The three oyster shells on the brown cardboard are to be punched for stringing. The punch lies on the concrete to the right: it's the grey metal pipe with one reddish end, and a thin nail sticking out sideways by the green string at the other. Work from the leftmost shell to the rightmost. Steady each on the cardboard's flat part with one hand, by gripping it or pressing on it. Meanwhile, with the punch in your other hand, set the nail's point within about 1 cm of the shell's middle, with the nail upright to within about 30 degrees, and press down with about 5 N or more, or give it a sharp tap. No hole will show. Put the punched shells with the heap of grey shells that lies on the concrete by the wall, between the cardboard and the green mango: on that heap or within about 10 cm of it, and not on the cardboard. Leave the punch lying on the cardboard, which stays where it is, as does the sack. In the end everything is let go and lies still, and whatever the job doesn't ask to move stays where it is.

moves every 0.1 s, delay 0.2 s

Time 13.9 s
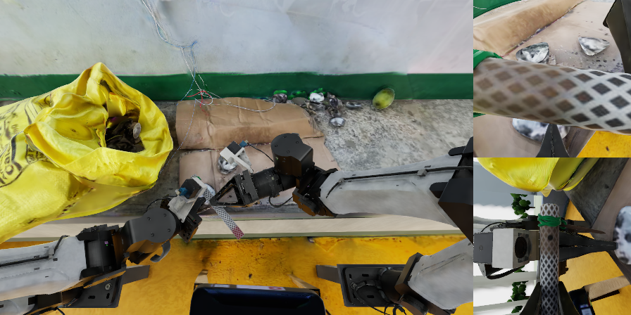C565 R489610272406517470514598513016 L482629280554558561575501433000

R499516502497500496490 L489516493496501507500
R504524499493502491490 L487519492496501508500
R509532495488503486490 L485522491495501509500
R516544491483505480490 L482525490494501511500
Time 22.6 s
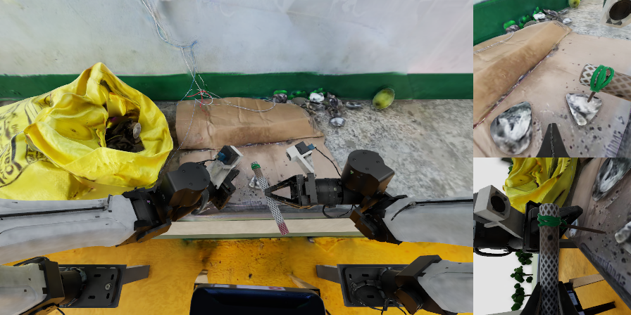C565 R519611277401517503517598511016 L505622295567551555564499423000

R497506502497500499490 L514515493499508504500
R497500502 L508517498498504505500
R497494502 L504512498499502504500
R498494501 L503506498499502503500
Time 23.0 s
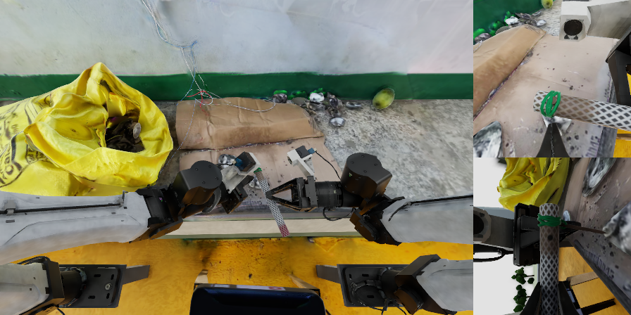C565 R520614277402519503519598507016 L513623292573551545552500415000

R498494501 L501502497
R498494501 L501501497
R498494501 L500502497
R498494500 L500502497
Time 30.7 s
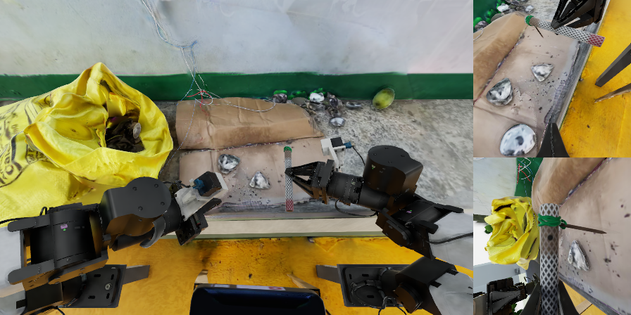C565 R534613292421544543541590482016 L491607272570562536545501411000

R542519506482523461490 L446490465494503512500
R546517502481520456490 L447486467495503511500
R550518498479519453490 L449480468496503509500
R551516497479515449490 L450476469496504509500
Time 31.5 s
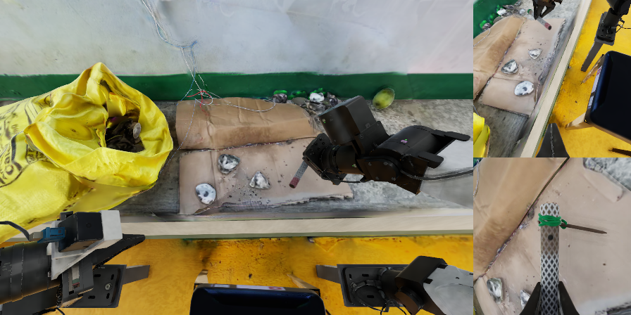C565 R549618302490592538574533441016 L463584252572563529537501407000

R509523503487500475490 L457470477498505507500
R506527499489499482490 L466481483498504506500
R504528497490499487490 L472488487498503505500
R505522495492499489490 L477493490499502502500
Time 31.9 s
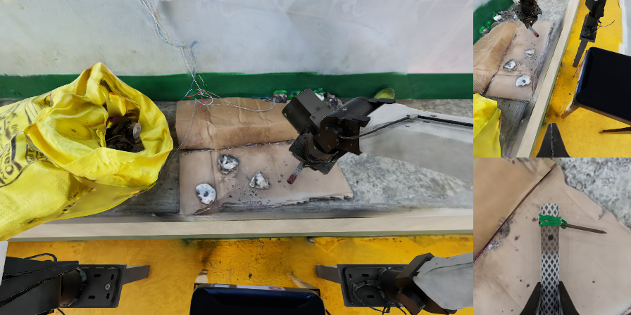C565 R551626306516596525578503438016 L451570244573564524530501405000

R505516495493499490490 L480493492500501499500
R504506497496499492490 L486495494
R504500497498499493490 L491497497
R505499496498499494490 L495500499
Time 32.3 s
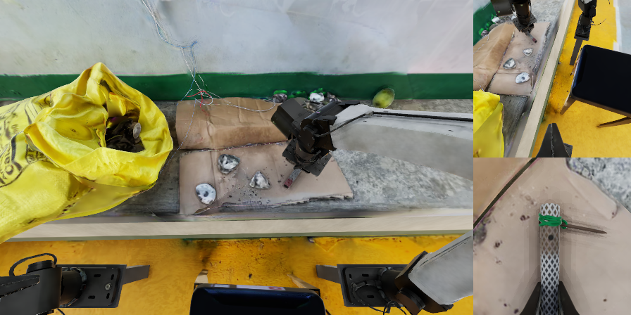C565 R551635306522596517578493438016 L445566241575563522527501404000

R505499496498499494490 L497500499
R504499496499499494490 L497500499
R505499496498499494490 L497500499
R505499496498499494490 L497500499
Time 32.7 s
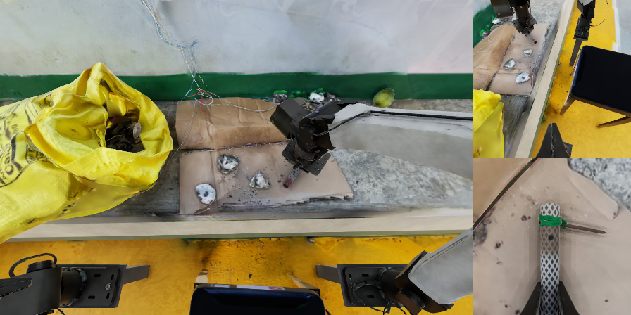C565 R551635306522596517578493438016 L444566241575562522527501404000

R505499495498499493490 L497500499
R506499495498499493490 L497500500
R506499495498499493490 L497500500
R506499495498499493490 L497499500
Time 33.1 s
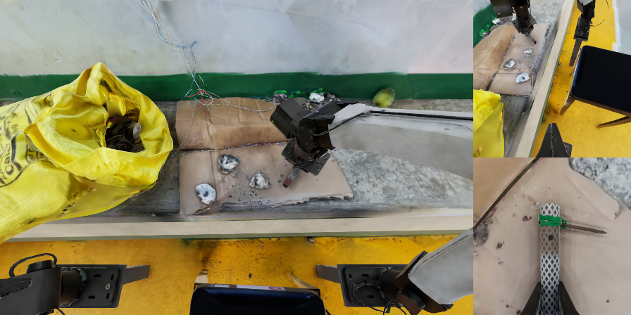C565 R551635307521596517578494438016 L444566241575562522527501404000

R506499495498499493490 L498499500
R506499495498499493490 L498499500
R506499495498499494490
R506500495498500495490
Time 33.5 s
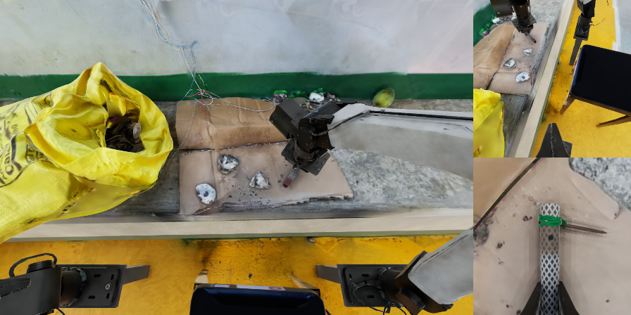C565 R551635307522596517578493438016 L444566241575563522527501404000

R506500495498500496490
R506501495498500497490
R506501495498500497490
R506501495498500497490
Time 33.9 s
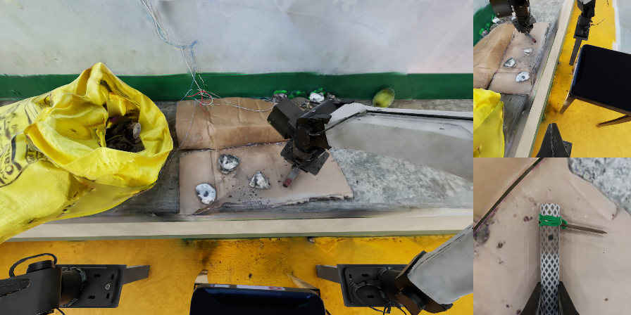C565 R551634307524595517578491438016 L444566241575563522527501404000

R506501495498500497490
R506501495498500497490
R506501495498500497490
R505501495498500497490
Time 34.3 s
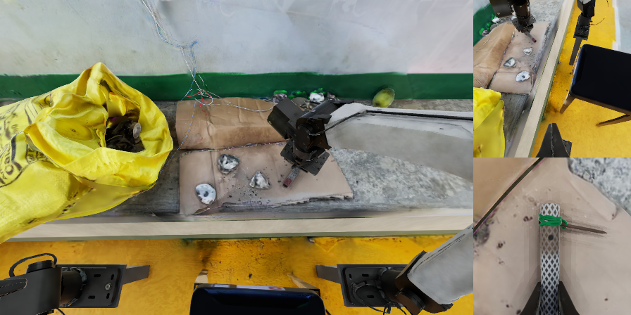C565 R551634307524595517578491438016 L443566240575563522527501404000

R505501495498500497490
R505501495498499497490
R505501495498499497490
R505501495498499497540
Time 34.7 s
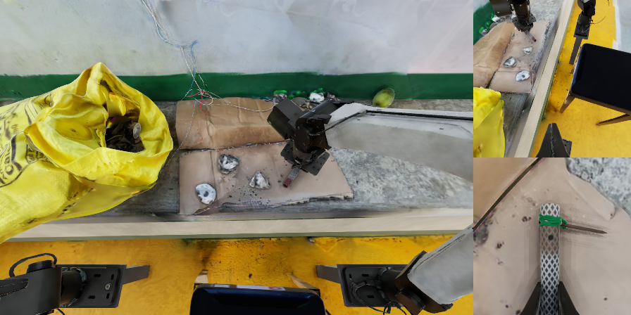C565 R551634306525595517578491438016 L443566241574564522527501404000

R505501495497499498540
R504501496498499498540
R501501498499499500517
R500501499499499500511
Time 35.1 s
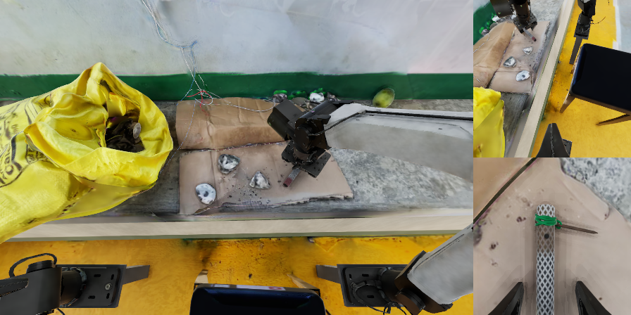C565 R552634306527595516578489438054 L443566241574563522527501404000

hold
hold
hold
hold
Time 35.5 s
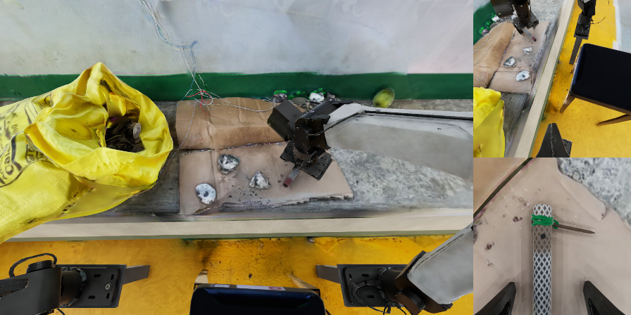C565 R553634305528595516577488438070 L443566241574563522527501404000

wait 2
R496485499504498505500
R494469498508496508500
R485462497511490511500
R475457499513484514500
R456464496514472515500
R444471492513462515500
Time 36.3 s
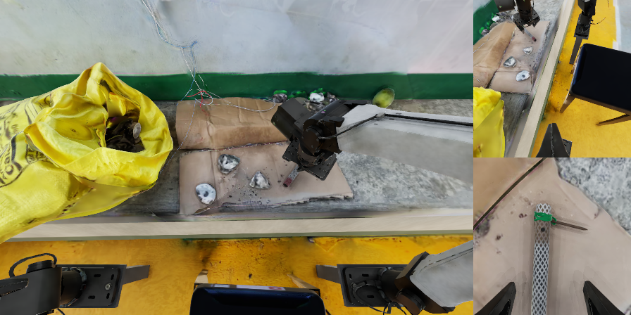C565 R551628304523595522581494442070 L443566241574563522527501404000

R425476483514450514500
R412475479515443514500
R407476476516441513500
R409478475517443513500
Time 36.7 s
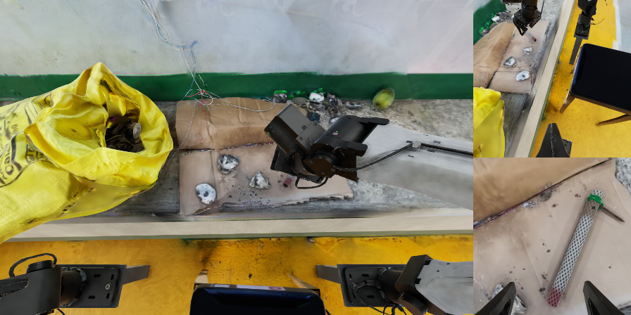C565 R536621299502593536597506478070 L443566241574563522527501404000

R410480474518446512500
R409481471518447512500
R418487474515456511500
R428494478511465509500
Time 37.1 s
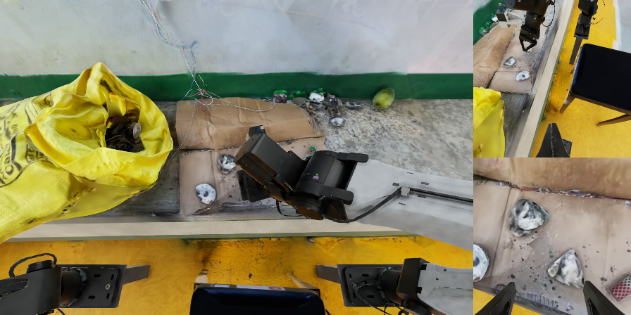C565 R514619290477589540595511530070 L443566241574563522527501404000

R444495488507477508500
R454493493504485508500
R464496498502492507500
R469501501500497506500
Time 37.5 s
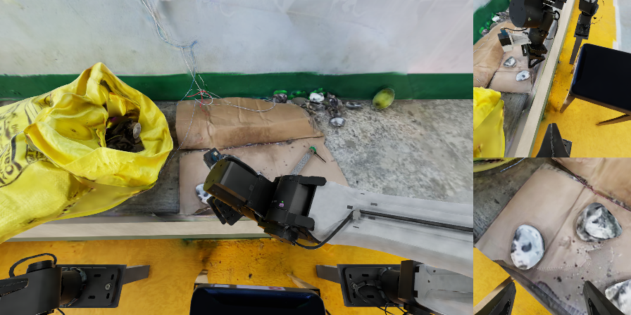C565 R495622282461585535576508565070 L443566241574563522527501404000

R476499502499498506500
R480494502500499507500
R483487501500499508500
R483484502500499509500
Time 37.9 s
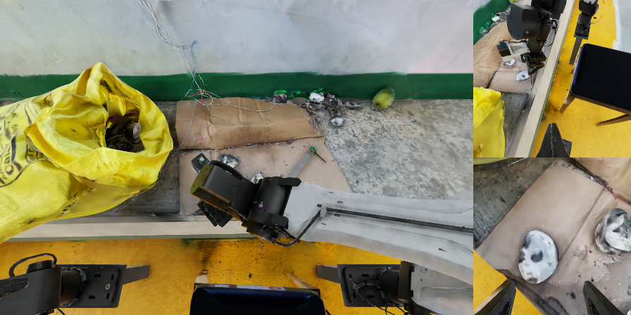C565 R490627281462586533572506569070 L443566241574563522527501404000

R483485501500499509500
R484486501500499508500
R484486501500499508500
R484486501500499508500
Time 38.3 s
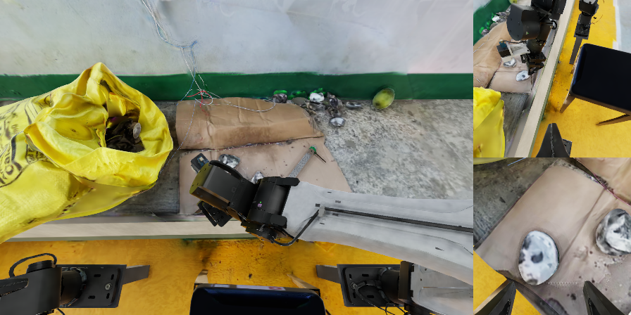C565 R490626281461586533572506569070 L443566241574563522527501404000

R485486501500499508500
R485487501500499508500
R486488501500499507500
R488489501500499507500
R488489501500499507500
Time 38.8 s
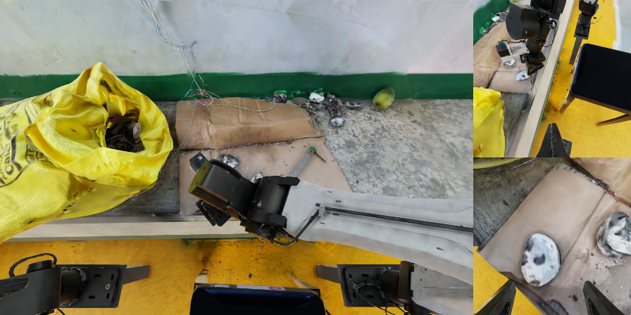C565 R489626281460586533572507569070 L443566241574563522527501404000

R489490501500499506500
R489490501500500506500
R490490501500500506500
R490490501500500506500
R490490501501500506500
R490490501501499506500
R490490501501499506500
R490490501500500506500
R490490501500500506500
R490491501500500506500
R490491501500499506500
R490490501500500506500
R490490501500499506500
R490491501500500506500
R490491501500500506500
R490490501501500506500
R490491501501500506500
R491491501500500506500
R491491501500500505500
R491491501500500505500
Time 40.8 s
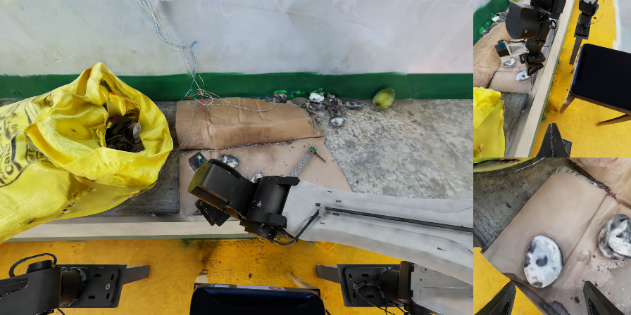C565 R488625281459585533572508569070 L443566241574563522527501404000

R491491501500500505500
R491491501500500505500
R491491501500500505500
R492492501500500505500
R493493500500500504500
R495495500500500503500
R496495500
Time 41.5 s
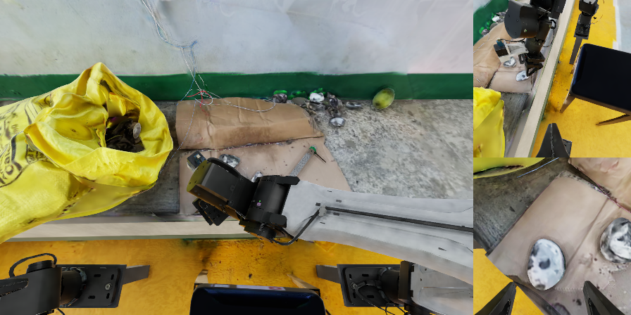C565 R487624281457584533572509569070 L443566241574563522527501404000

R497496500
R497496500
R491503503
R485511506499500500500
R485517507499500499500
R490522506498501497500
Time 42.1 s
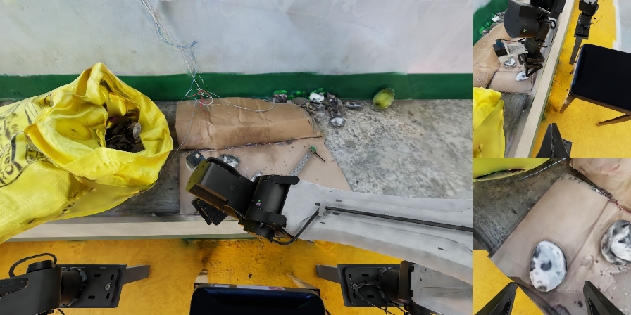C565 R485624282457584533571510569070 L444566241574563522527501404000

R497519503498501497500
R499515503499501498500
R500510502
R500508502499501499500
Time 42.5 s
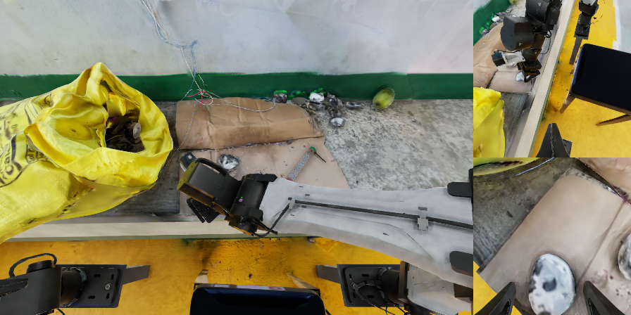C565 R482630283459585532572508569070 L444566241574563522527501404000

R500506502
R500504502
R501503502
R501503502
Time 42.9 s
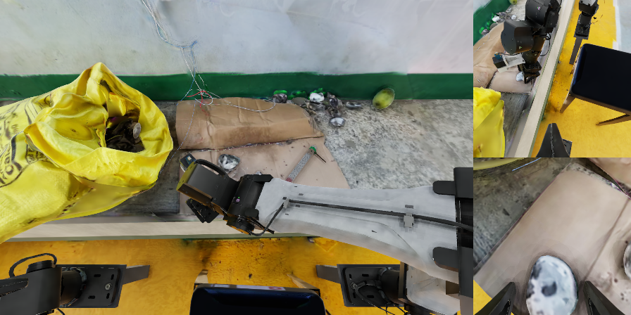C565 R482632283460586532572508569070 L444566241574563522527501404000

R501503502
R501503502
R501503502
R502504501
R502504501
R502504501
R502503501
R502503501
R501503501
R502500501500500500495
R503498501500500500495
R503498501500500500495
R503499500500500500495
R503499500500500500495
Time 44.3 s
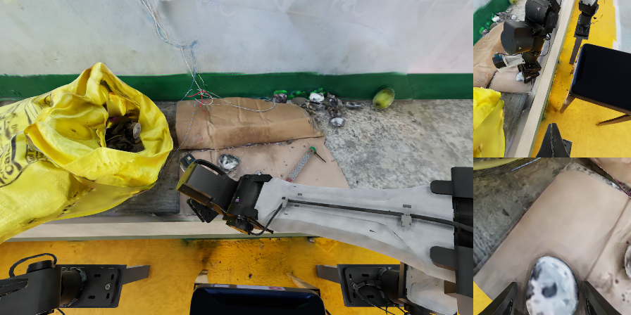C565 R482632283460586532572508569065 L444566241574563522527501404000

R503500500500500500495
R503500500500500500495
R503500500500500500495
R503500500500500500495
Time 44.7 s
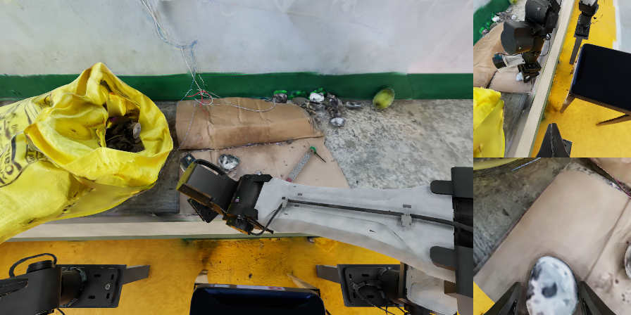C565 R482632283460586532572508569059 L444566241574563522527501404000

R503500500500500500495
R502500499500500500495
R502500499500500500495
R502500499500500500495
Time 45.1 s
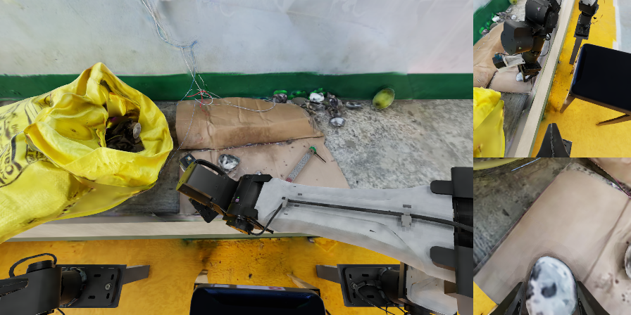C565 R482632283460586532572508569051 L444566241574563522527501404000

R502499500500500500495
R502499499500500500495
R502499499500500500495
R502499499500500500508
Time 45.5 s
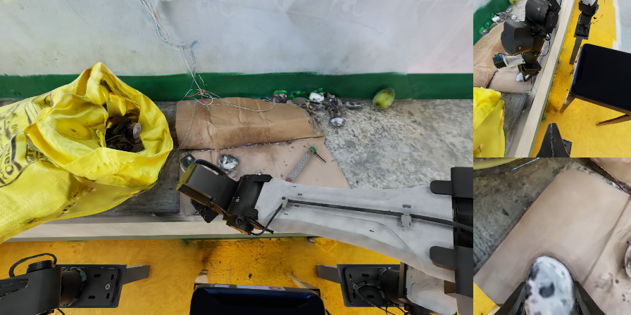C565 R482632283460586532572508569047 L444566241574563522527501404000

R502499500
R502499500
R507484497501499503500
R511469494502499505500
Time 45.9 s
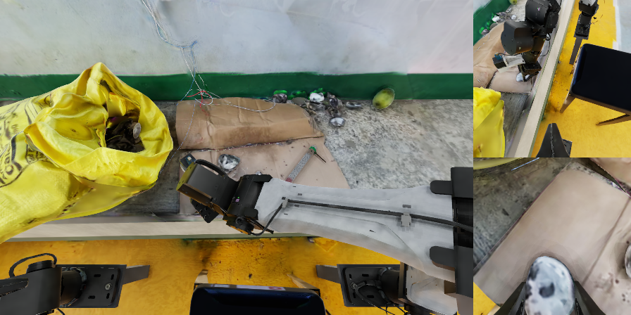C565 R482632283460586532572508569047 L444566241574563522527501404000

R517462496503498506500
R517457502504498508500
R527465514504498506500
R537476525504499503500
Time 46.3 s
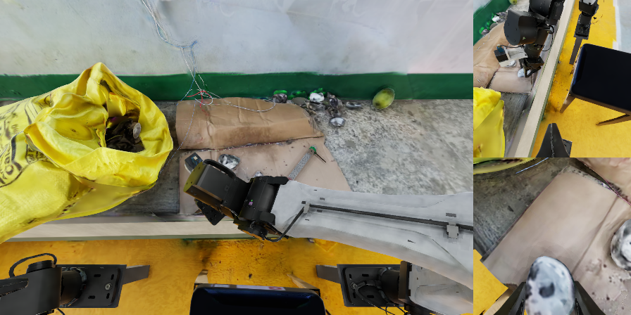C565 R485626282457584532571510569047 L444566241574563522527501404000

R551485541504502501500
R560488551505504500500
R562491555505506500500
R560492554505506500500
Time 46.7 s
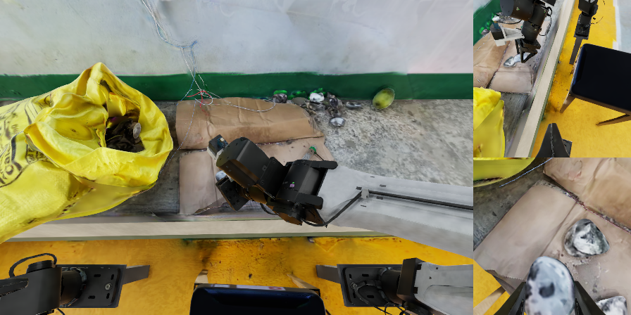C565 R496620288455582535573511568047 L444566241574563522527501404000

R556493551505505500500
R555495550504505499500
R556494551505505499500
R556495551505505499500
